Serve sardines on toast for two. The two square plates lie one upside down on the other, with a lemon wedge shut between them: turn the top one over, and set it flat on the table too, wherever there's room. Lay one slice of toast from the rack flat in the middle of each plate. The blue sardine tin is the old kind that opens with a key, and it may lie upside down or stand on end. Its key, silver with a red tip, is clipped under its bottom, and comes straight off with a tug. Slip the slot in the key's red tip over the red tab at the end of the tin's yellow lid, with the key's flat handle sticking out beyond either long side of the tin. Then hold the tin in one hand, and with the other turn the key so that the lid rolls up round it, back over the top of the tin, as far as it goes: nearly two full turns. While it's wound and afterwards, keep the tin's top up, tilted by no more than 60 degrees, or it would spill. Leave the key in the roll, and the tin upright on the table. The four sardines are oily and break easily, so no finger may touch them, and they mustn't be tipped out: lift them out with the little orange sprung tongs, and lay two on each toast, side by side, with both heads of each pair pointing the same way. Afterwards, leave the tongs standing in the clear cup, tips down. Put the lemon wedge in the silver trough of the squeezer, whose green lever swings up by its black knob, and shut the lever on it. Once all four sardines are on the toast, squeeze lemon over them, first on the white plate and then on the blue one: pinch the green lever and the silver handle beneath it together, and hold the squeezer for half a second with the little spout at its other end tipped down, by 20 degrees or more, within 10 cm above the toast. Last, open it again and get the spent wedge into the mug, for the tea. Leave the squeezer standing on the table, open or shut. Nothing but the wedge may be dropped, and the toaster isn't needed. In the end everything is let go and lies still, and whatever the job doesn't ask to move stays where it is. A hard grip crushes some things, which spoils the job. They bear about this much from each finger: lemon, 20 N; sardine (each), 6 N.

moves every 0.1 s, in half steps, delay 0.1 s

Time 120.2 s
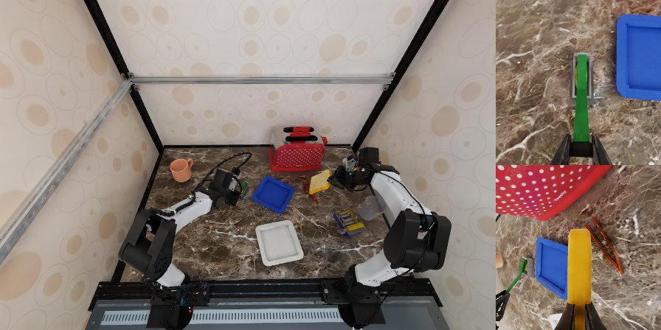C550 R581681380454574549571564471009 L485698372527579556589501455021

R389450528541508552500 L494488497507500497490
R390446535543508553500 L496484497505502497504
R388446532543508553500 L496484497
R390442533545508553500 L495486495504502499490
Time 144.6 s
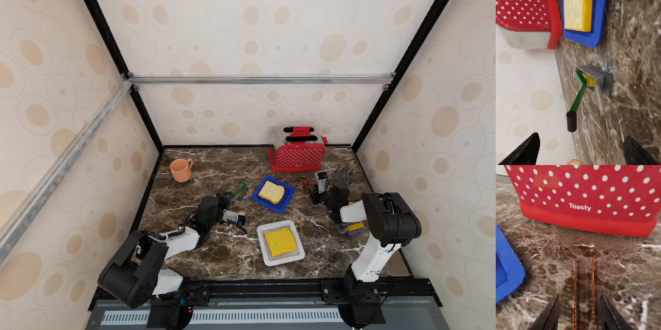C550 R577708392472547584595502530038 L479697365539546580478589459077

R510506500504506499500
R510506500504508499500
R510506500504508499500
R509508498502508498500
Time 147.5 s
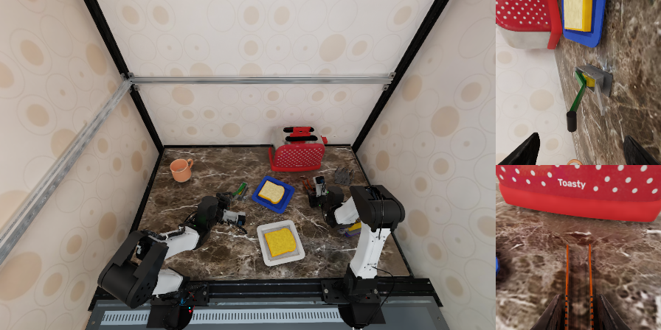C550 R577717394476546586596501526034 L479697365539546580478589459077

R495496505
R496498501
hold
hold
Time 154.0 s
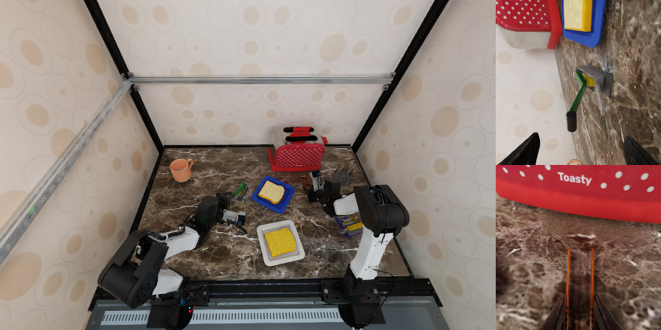C550 R576717397477557579596501527026 L479697365539546580478589459077

R502500500500500500492
R502498500500500500492
R500500500500500500495
hold
hold
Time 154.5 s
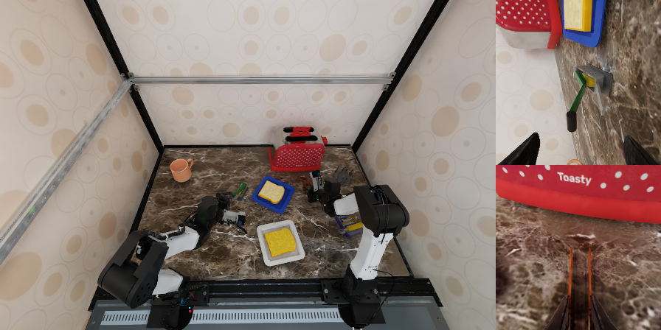C550 R576717397477557579596500527020 L479697365539546580478589459077

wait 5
R501490494496500499500
R502482490492500501500
R505464485488502500500
R510452481486506499500
R528450458475528504500
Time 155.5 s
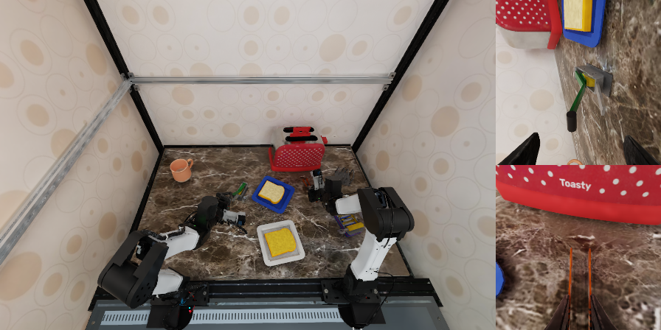C550 R576711395478559577596501527020 L479697365539546580478589459077

R544456435464548508500
R552466414454562516500
R554476406449570521500
R557484401449574523500
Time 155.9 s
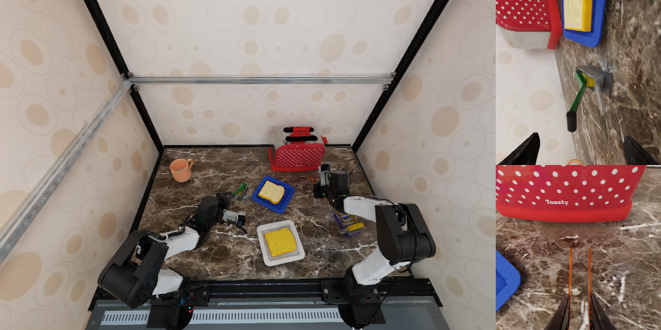C550 R582699388492568573600508504020 L479697365539546580478589459077

R558488397447578525500
R556492396448578527500
R551490398450578527500
R551496400453576526500
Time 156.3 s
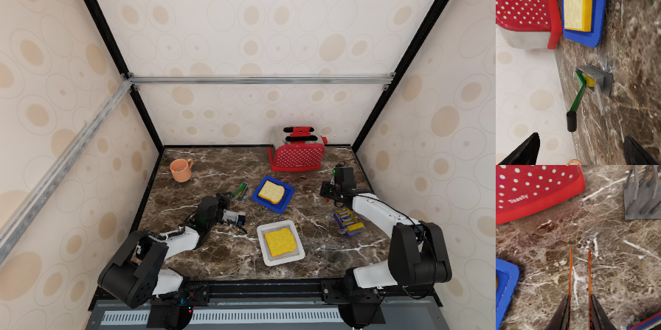C550 R589693377505580559593518468020 L479697365539546580478589459077

R551500402453576526500
R553506402453576524500
R550508404455574524500
R548510403455574524500
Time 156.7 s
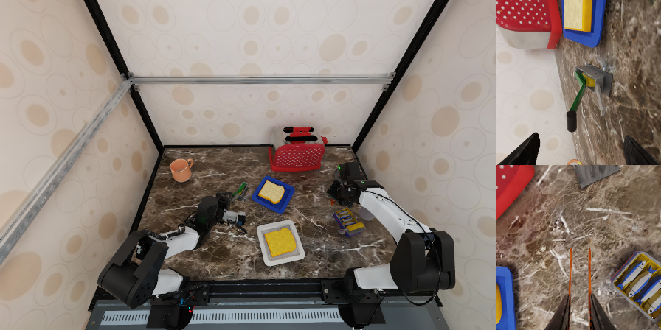C550 R595691366511591541574520436020 L479697365539546580478589459077

R546512403455572524500
R542512414459572525500
R538516424463570526500
R527534440470556521500
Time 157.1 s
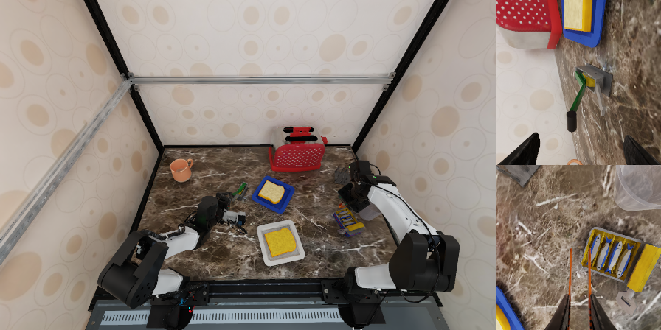C550 R604690356512596524545516412020 L479697365539546580478589459077

R519550453475542516500
R507556465479524512500
R500562469480514509500
R499554473482508507500
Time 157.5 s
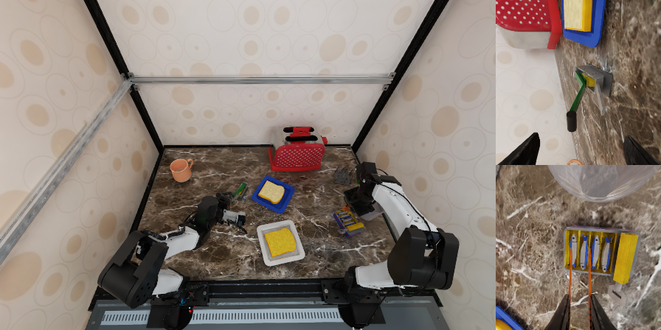C550 R607694352510598516531512406020 L479697365539546580478589459077

R498544477485506505500
R498532479487506504500
R500528480487506504500
R500526480487504504500
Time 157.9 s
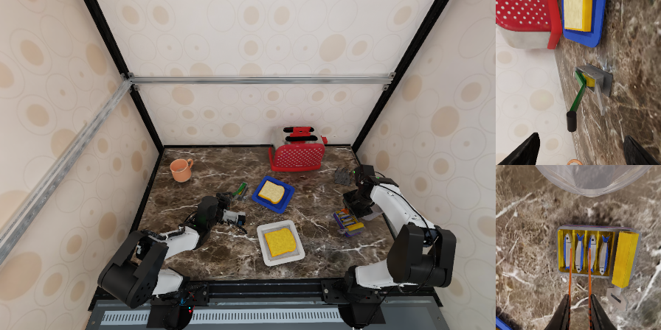C550 R606696352510598515530512405020 L479697365539546580478589459077

R498526479487504504500
R498526479487504504500
R498526477487504504500
R500522480487504504500
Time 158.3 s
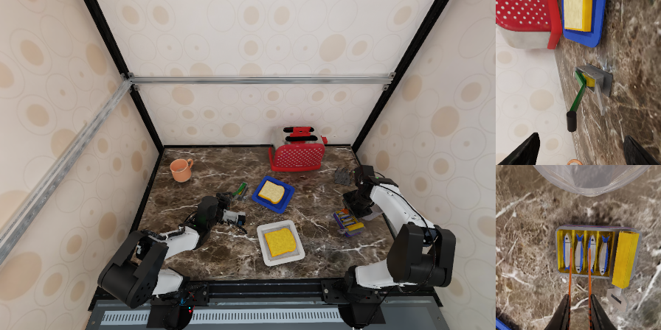C550 R606698351510599513529510405020 L479697365539546580478589459077

R501514486491502502500
R499506492
R499502494
R499500496
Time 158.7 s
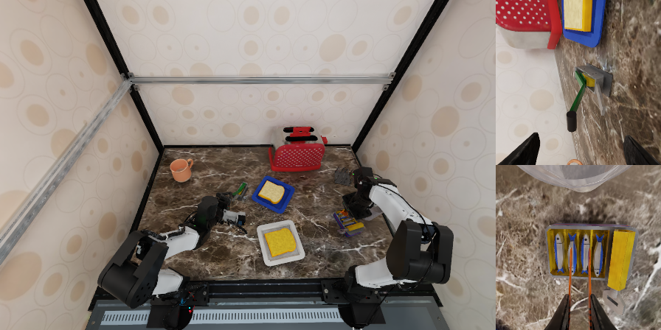C550 R606699350509599511528508404020 L479697365539546580478589459077

R499500496
hold
hold
hold
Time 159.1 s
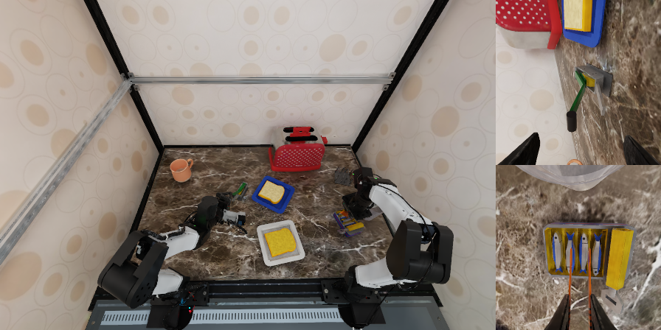C550 R606700349509599510528507404020 L479697365539546580478589459077

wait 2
R500506500498500500500
R500512500496500501500
R500512500
R498514500
R500512498496500501500
R500510500
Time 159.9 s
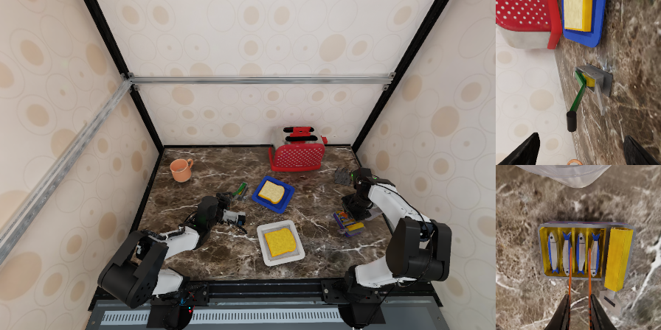C550 R606701348508599507528504404019 L479697365539546580478589459077

R500506502
R501502504
R501500504
R501500504
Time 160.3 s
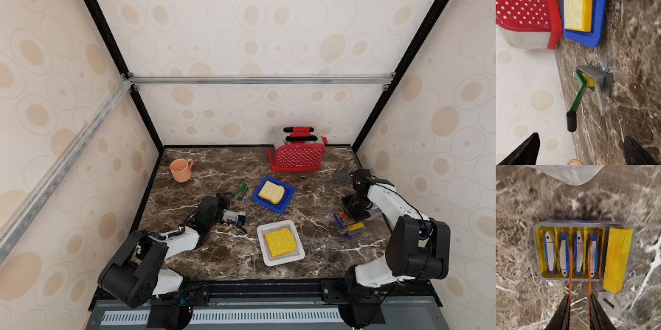C550 R606702348508600506528503404019 L479697365539546580478589459077

R501500504
R501500504
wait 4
R499500504
R499502504
R499502504
R499500504
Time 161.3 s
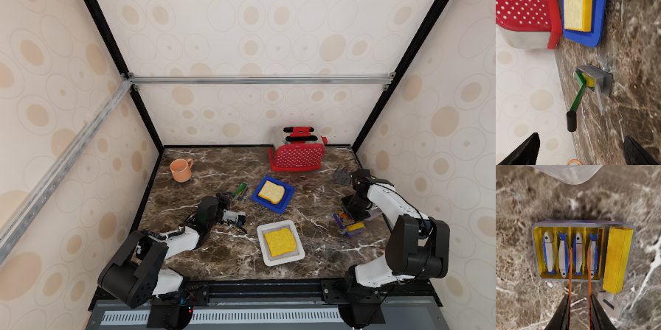C550 R606703348507600505528503404019 L479697365539546580478589459077

R499498504
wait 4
R499502504
R501504506
R501506504
R501506504
R500506502
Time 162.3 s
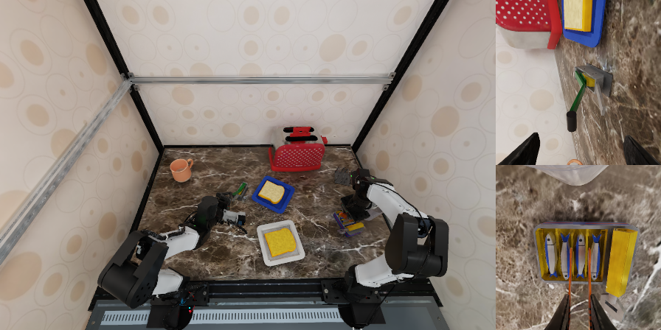C550 R606703349508600506528503404019 L479697365539546580478589459077

R500508500498500500500
R500508500
R500508498
R500504498
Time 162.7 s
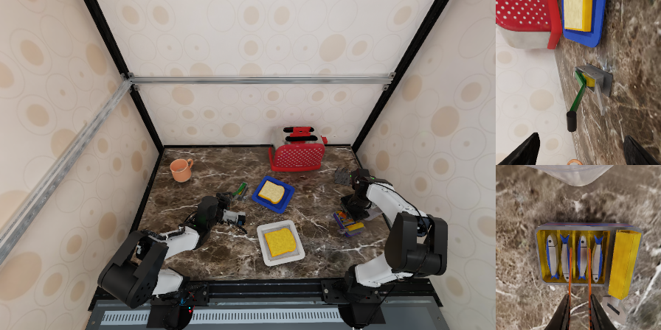C550 R606704349507600505527503404019 L479697365539546580478589459077

hold
hold
R500502498500508500500
R500504500500514502500
R500504500500514502500
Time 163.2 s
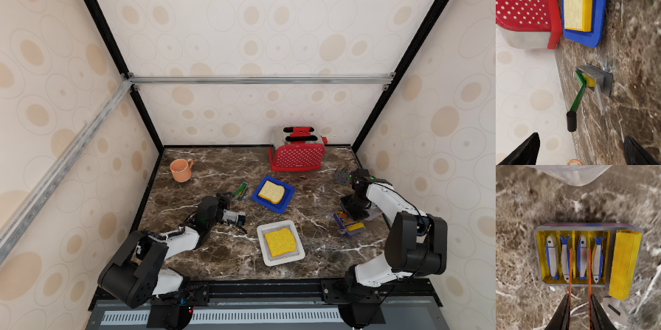C550 R606704349507600505525503403019 L479697365539546580478589459077

R500502500500510500500
hold
hold
hold
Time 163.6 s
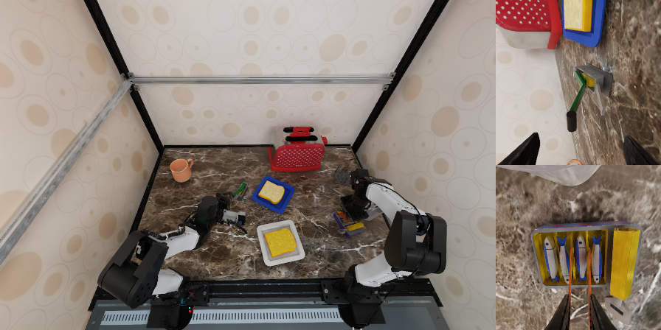C550 R606705349507600505521503402019 L479697365539546580478589459077

hold
R500500498500500500493
R500500498500500500493
hold
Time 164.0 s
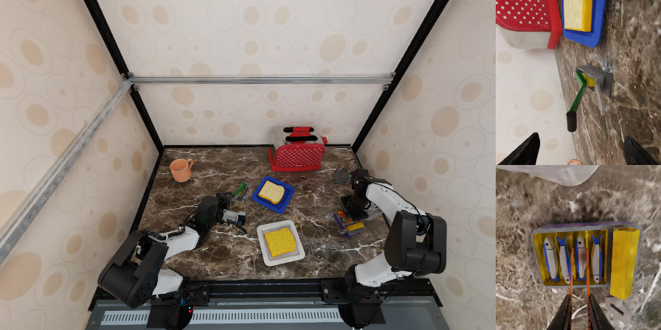C550 R606705349507600505521503402015 L479697365539546580478589459077

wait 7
R500484498504498499500
R500470498511498498500
R500438500523500496500
R500414500534500494500
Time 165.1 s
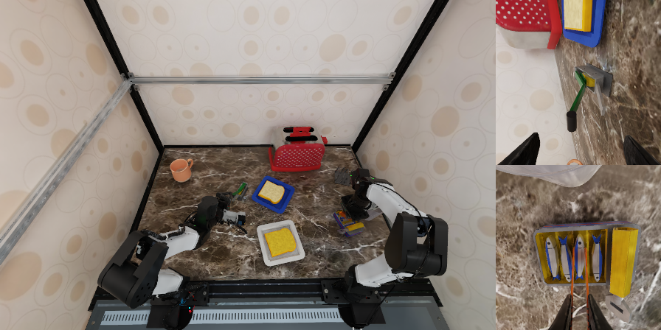C550 R606702350508599510521508402015 L479697365539546580478589459077

R472414511532480494500
R445428520523460494500
R414462535509438494500
R402478547501428492500
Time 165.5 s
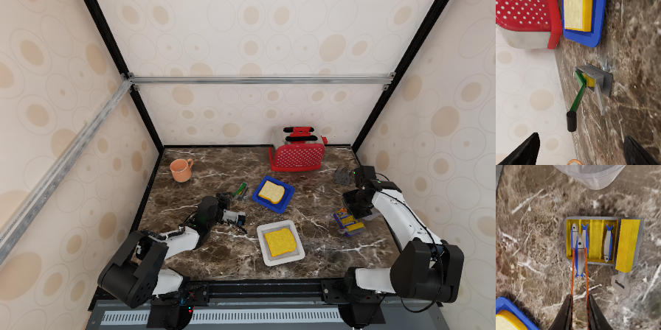C550 R599691352508597524535520409015 L479697365539546580478589459077

R396486554498422491500
R395494554494418491500
R395494552491418492500
R395492550491416492500
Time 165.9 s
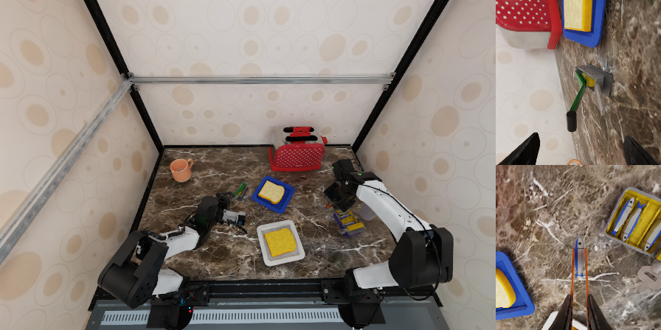C550 R582690360502597523569516429015 L479697365539546580478589459077

R393492550491416492500
R392494545491414492500
R393496541489414492500
R393498539489412492500
